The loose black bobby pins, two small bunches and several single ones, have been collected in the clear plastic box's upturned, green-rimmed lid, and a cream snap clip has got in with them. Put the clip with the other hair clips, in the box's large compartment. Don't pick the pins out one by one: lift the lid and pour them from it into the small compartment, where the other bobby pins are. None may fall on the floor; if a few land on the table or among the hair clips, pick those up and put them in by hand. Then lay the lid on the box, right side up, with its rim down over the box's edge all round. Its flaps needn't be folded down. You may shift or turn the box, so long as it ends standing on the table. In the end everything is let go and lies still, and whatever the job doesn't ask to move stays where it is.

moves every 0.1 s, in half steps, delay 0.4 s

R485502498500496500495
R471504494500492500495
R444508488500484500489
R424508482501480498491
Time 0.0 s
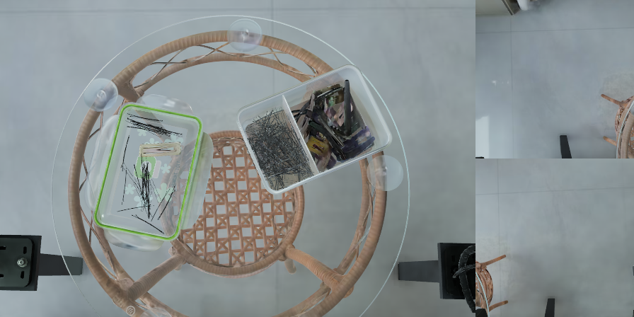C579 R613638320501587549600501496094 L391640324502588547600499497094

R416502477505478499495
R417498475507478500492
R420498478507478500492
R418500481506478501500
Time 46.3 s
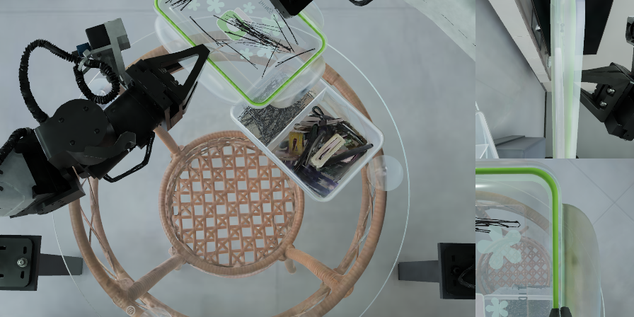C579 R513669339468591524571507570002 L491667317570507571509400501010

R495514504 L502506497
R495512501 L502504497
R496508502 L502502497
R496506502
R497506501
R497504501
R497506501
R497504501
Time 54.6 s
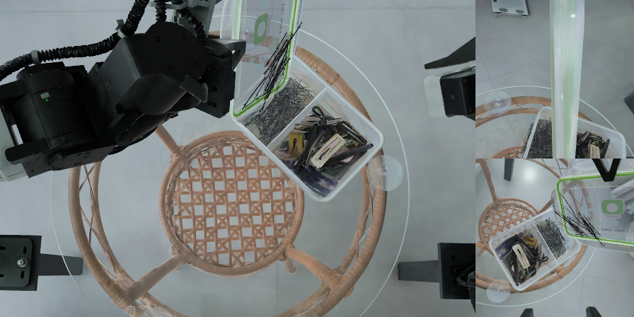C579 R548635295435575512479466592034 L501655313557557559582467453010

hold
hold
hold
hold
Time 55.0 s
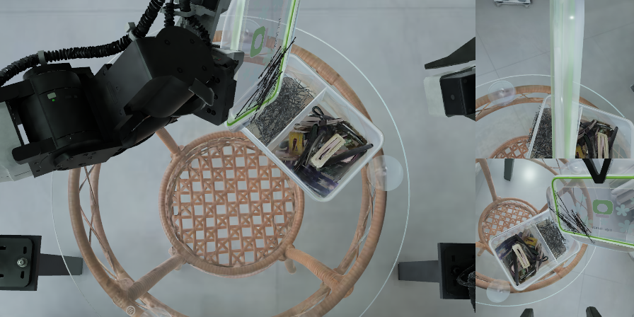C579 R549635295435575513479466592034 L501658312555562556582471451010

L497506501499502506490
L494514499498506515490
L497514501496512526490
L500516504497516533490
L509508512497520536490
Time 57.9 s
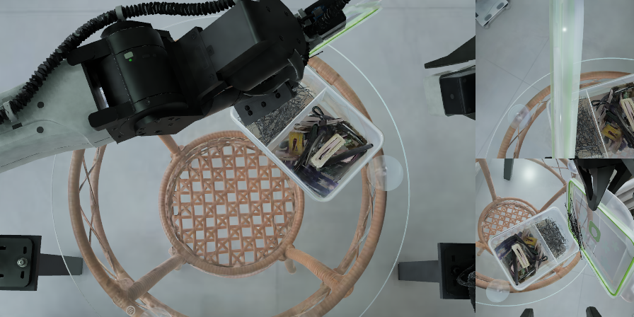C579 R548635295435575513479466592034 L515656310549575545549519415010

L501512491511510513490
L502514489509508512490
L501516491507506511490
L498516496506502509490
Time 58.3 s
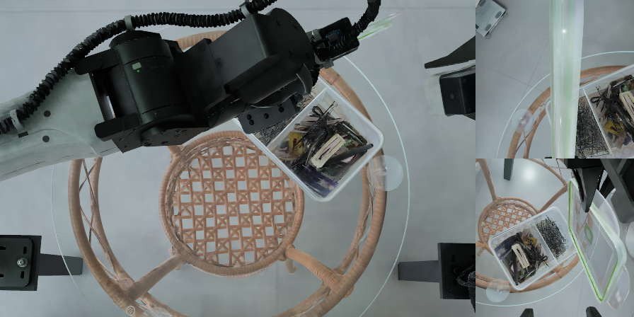C579 R548635295435575513479466592034 L516656308549575545540527412010

L496514500506500509490
L493514503505498508490
L492514505503496507490
L492514505503496507490
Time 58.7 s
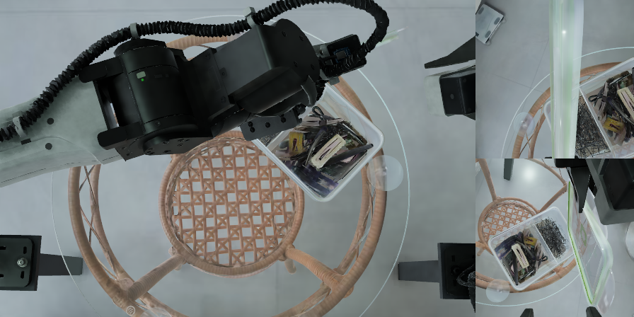C579 R548635295435575513479466592034 L517656305550575544534530411010

L493514503503496507490
L493514503501496505490
L495514501
L496514500
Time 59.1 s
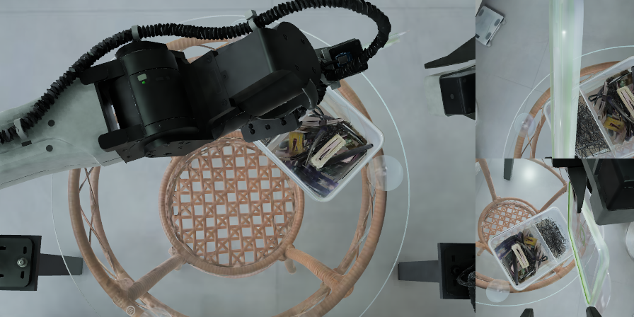C579 R548635295435575513479466592034 L518656305550575545533532411010

L496512500
L497510498
L498510499
L498508499
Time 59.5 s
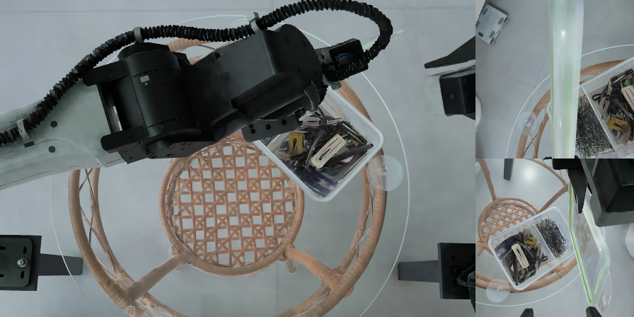C579 R548635295435575513479466592034 L517657306548574546533533412010

L498508499
L498506499
L498504499
hold
hold
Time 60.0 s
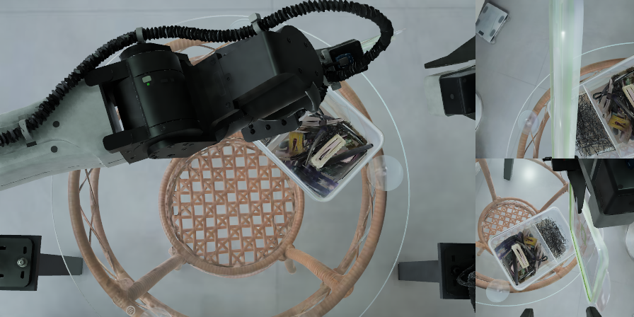C579 R548635295435575513479466592034 L517657306547575546533534412010

hold
hold
hold
L485496491500498500490
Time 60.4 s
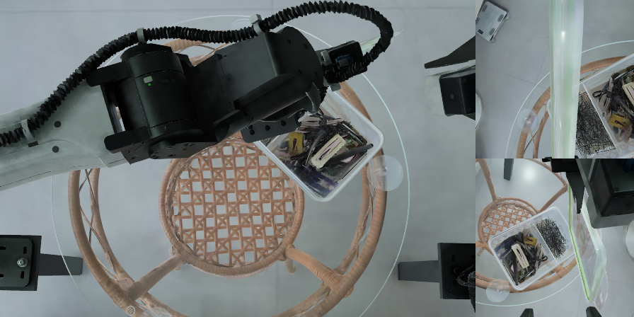C579 R548635295435575513479466592034 L517658306547575546533534412010

L472490481499494502490
L453480462500494500490
L439454447504494493490
L427440439503494490490
R501508505502500497500 L423442442503492490490
R501516510503500490500 L424448447504492489490
R504524516507502485500 L422464448504492493490
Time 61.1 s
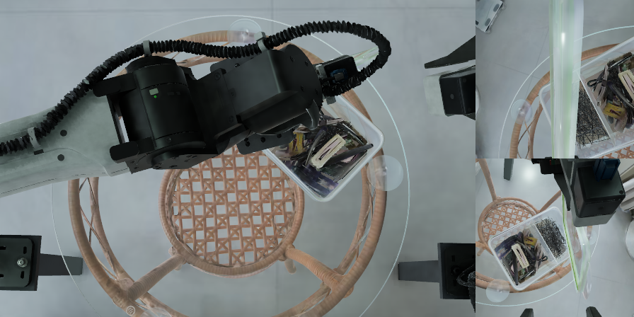C579 R548635295435575513479466592034 L514662302543578545532534412010

R504520516506502487500 L441470467503492495490
R498530511505498484500 L442472468504492493490
R494542510505494480500 L436474464504492493490
R489554510504492474500 L422478451503492495490
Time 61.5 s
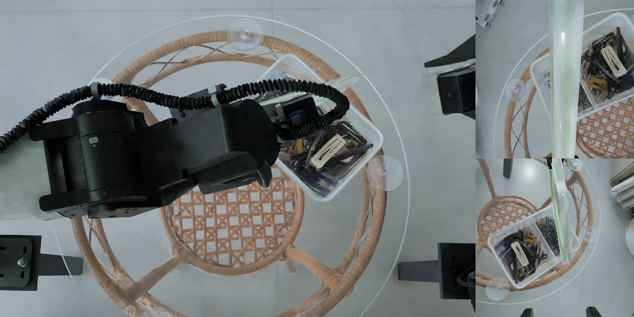C579 R549636296437576513479466592034 L503659291543578546533533412010

R494544510503494479500 L437470462504492493490
R494546513505494477493 L435470465504490493490
R494550510505492477493 L428476464504488493490
R489560510503490472500 L417484455504490498490
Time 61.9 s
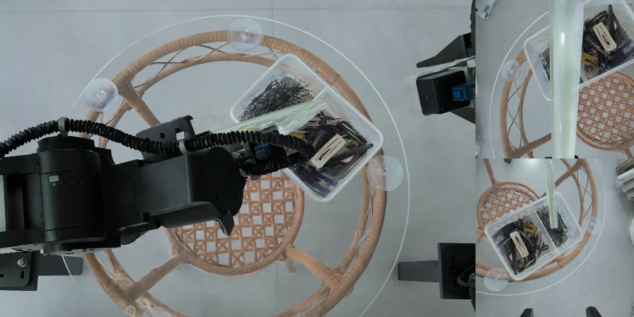C579 R548642297443581513475468591034 L495660283542578546534534412010

R493550508503492476500 L429480467503490495490
R492550509503492476500 L430478472503490495490
R492552509504492474500 L426482467505490496490
R489564507501490471500 L419484456505492496490
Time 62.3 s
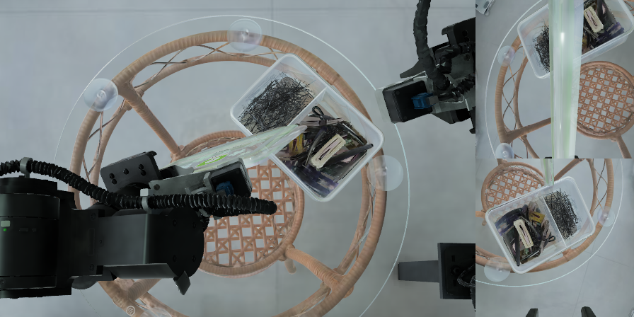C579 R546650298452587511468471590028 L487659274542578547535534413010

R494550506503492476500 L433484471505492496490
R495556509502492473495 L442482472505496496490
R494564510502490469495 L448482462506504494490
R493564508501490471500 L454482463506508494490
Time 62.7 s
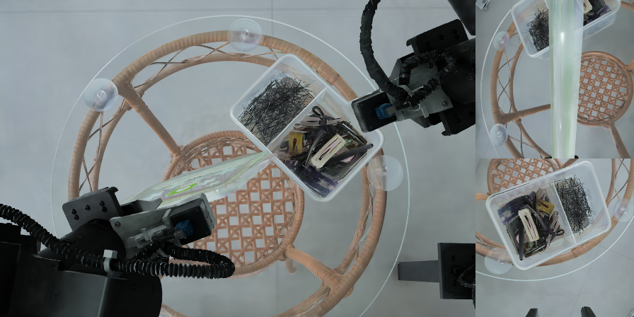C579 R544658299463592508460476589028 L478658265543578547535533413010

R494568506499490467500 L464482486505504496490
R495558504501490471500 L474482512505496496490
R495554504500490472500 L480484521507492497490
R498546503500492477500 L483484520505494496490
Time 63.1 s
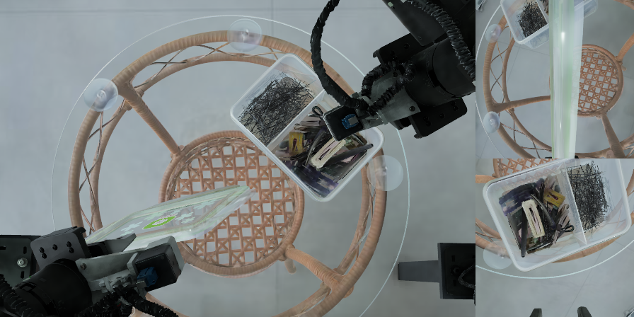C579 R542667300475597506454483587024 L472658255545577545532533411010

R502538501499492478500 L483484520507494497490
R502530497499494483500 L485484521507496497490
R501524494498494485500 L486486515504498498490
R502520492498494487500 L491490511
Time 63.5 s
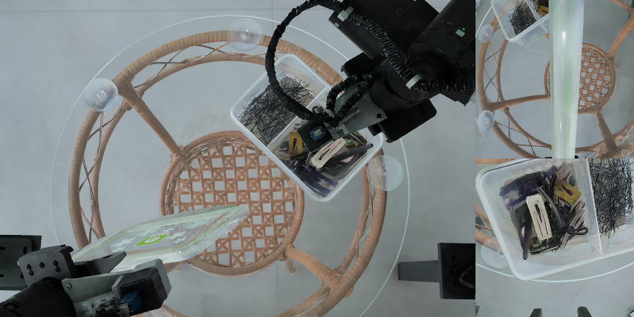C579 R539677300488599503448491585023 L470658253547577543530532410010

R504520493498494487500 L496496507
R504520493497494486500 L500500504
R504522493497494486500
R506518494497496486500
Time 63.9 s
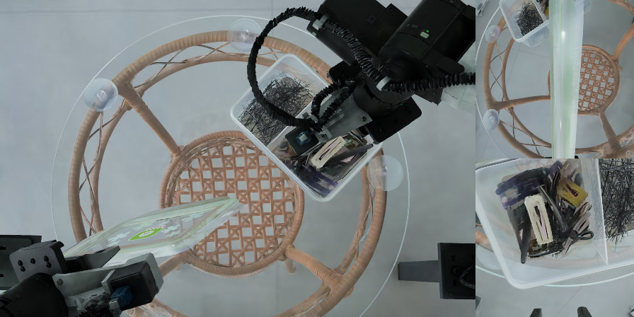C579 R538682300493600502445494583023 L468656254547576545532533411010

R508508495499496490500
R508502495500496493500
R508500495500496493500
R508500495500498493500
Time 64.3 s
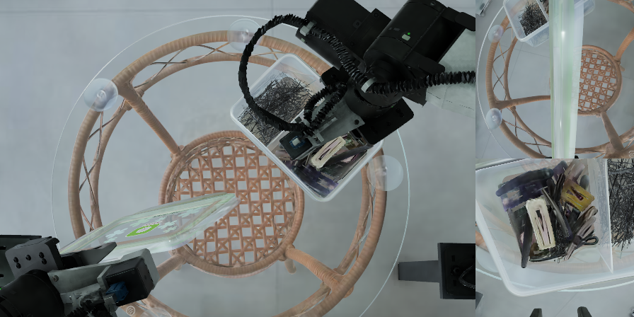C579 R537685300496600501444497583023 L468655255547575546533533412010

R508500495500498493500
R508500495500498493500
R508500495499498495500
R508498495
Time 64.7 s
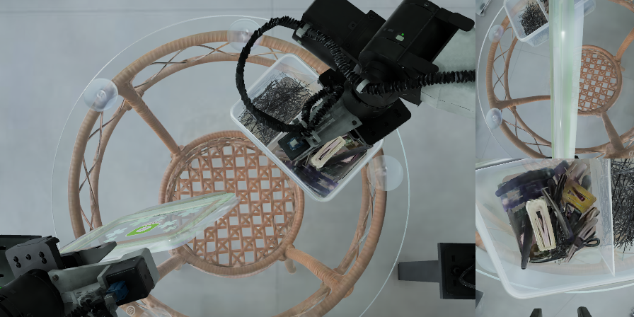C579 R537686300497600501443498582023 L468655255547575546533533412010

R508498495
R505498496
R504498498
R500498500
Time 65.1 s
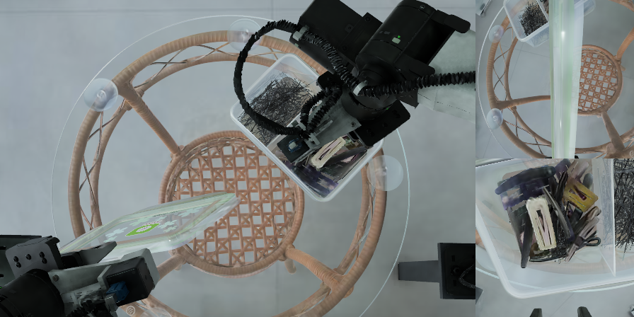C579 R537686300499600502443498582023 L468655255547575546532534412010

hold
hold
hold
hold
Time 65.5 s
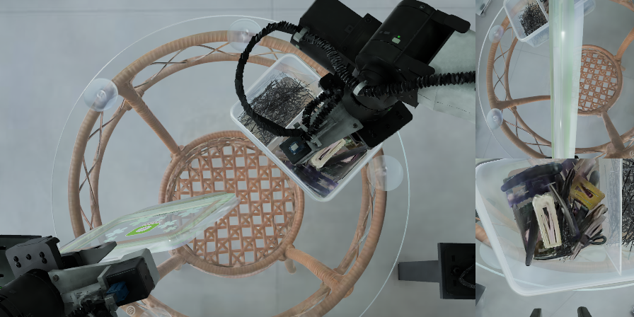C579 R538686299500600501442500582023 L468655255547575546532534412010

hold
R490516501497502505489
R481536500493506512489
R472554500490508517489
R466570498485510521494
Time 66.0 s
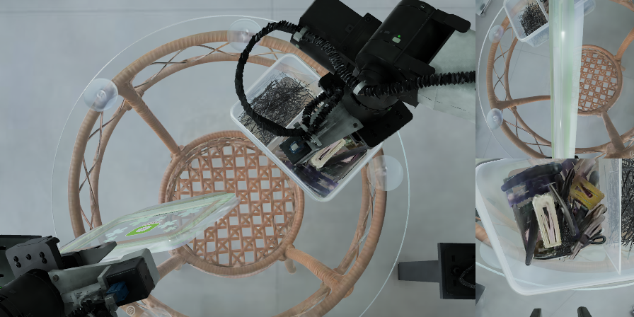C579 R538686299500600501442500582023 L468655255547575546532534412010

R467574501488510521492
R469570505490510520500
R475548506494510517500
R478542505495508516500
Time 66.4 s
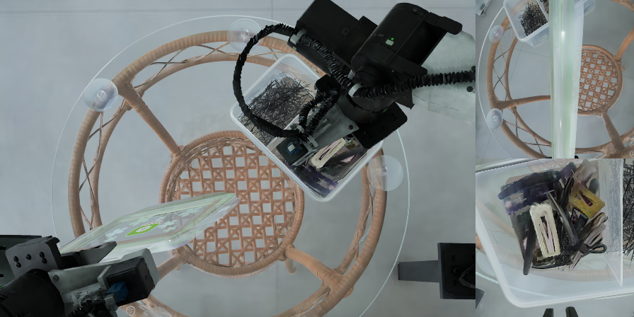C579 R537690299498600498442501582006 L468655255547575546532534412010

R484540504497508512500
R490544501497508510500
R493536500498508508500
R492532502498508508500
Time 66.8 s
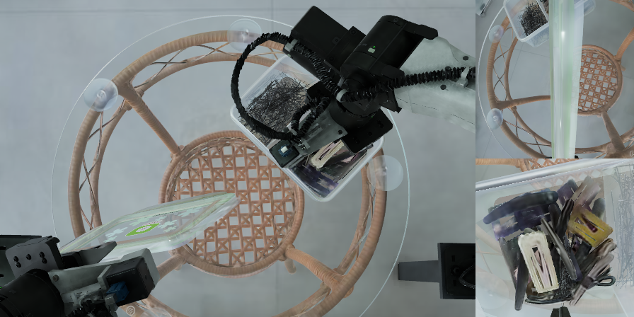C579 R534699299494600494443502582000 L468655255547575546532534412010

R492528502498508508500
R495532501498508508500
R497528498496508507500
R497528498496508507500
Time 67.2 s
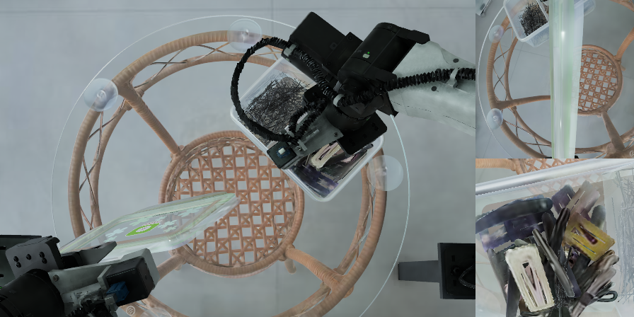C579 R533703299492600494443501582000 L468655255547575546532534412010

R496528500496508507500
R497526498496508507500
R498522499496508507500
R498518499496508507500
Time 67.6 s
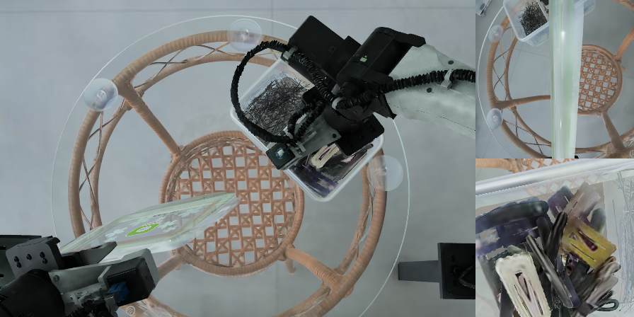C579 R533705299492600494443500582000 L468656255547575546532534412010

R499518497496508507500
R499518497497508505500
R499518497497508505500
R500516496495506504500
